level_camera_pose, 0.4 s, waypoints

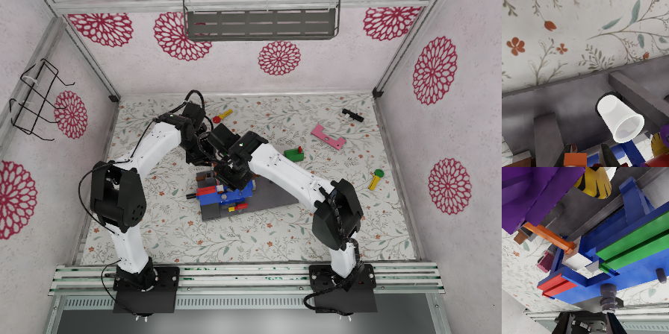R -90 747 304, -35 94 -3, 79 28 -54, 23. L -146 804 411, 36 93 0, 93 -36 12, 22. Camera 905, -1 90 44, 100 2 0
R478687326465594497579528446023 L464701353536593500593464512022

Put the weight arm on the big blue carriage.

R478687326464593497579529446024 L465700354562578501578438499000
